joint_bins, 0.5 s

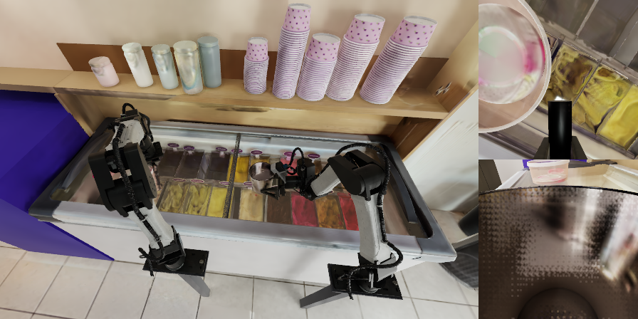R joints 27 132 53 54 -60 -18, 337 19 51, 3 98 -21, 100 -4 -7, 88. L joints 27 96 78 -59 -1 -3, 318 473 156, 20 12 -97, 50 -87 -1, 16. Camera -161 77 783, 64 7 -76, 10 -100 0

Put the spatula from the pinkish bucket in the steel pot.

128 149 137 135 128 131 189 76 89 93 153 98 74 0
